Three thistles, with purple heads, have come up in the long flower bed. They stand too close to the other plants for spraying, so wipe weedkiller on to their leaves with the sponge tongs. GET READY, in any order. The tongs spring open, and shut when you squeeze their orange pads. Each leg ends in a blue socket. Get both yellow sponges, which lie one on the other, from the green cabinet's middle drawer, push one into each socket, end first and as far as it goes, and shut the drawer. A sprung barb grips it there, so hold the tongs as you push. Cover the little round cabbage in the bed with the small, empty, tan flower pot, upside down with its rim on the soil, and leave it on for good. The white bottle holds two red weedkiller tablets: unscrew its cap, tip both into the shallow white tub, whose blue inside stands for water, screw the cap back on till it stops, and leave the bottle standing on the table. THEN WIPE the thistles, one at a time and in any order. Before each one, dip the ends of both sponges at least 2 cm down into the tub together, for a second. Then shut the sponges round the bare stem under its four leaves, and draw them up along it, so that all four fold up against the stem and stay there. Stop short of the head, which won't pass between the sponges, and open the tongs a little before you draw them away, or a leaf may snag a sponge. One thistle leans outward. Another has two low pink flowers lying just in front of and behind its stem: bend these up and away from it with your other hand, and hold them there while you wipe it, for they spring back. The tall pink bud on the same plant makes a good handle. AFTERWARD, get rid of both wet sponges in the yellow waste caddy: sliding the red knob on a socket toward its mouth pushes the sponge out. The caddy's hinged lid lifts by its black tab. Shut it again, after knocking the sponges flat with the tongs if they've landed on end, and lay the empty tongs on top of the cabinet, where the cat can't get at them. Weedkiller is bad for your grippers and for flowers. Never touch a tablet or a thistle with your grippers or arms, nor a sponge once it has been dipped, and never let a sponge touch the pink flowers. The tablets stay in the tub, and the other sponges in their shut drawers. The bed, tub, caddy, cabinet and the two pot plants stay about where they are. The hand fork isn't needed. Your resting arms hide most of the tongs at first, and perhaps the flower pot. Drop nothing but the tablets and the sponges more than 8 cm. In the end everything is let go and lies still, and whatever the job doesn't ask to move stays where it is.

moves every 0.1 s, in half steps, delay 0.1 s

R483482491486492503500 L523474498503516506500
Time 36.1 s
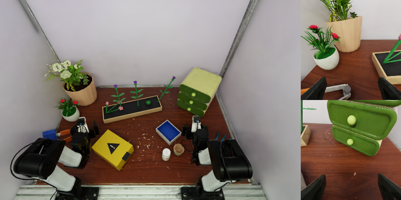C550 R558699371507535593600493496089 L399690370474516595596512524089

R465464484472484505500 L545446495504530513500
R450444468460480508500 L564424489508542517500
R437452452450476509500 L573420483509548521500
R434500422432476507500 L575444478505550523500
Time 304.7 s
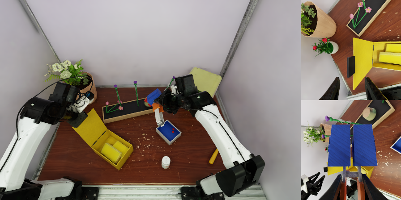C550 R506639368441565548562574477033 L414642349490587549578538449042

R575494555519522468490 L499504499
R570500553516520471490 L497504497
R572498558516522468490
R576496557518522466490
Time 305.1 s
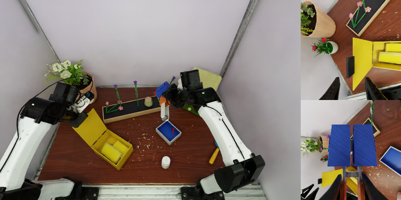C550 R515638375454567558570568477033 L414643349490587548578537449042

R571492554516522468490
R576492557516522468490
R579492560516524465490
R576492557515522466490
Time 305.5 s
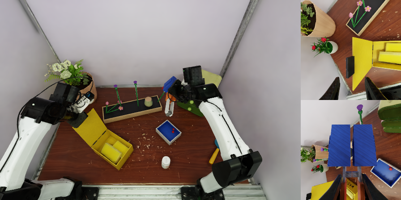C550 R524637383469568566577559475033 L414643349490587548578537449042

R579494560514524465490
R583492561512524464490
R579490557512522466490
R584492559511524465490
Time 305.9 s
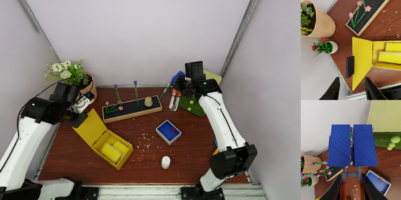C550 R533637391484569571583549472033 L414643349490587548578537449042

R586494559511526462490
R579492554509524463490
R584494556508526462490
R588492557509526461490
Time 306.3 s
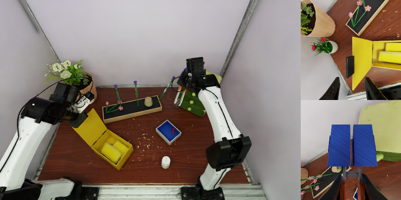C550 R543638400503568573587534465033 L414643349489587548578537449042

R582492551508524465490
R586496553507526463490
R589496556507528461490
R580492549507526463490
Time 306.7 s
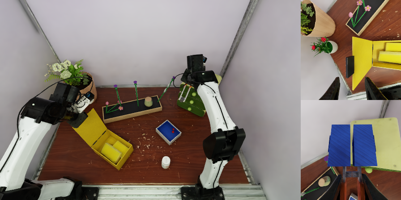C550 R553639408520566572588520457033 L414643349489587548578537449042

R584498550504528460490
R588500549501530458490
R577498540504526463490
R571506537503520475490
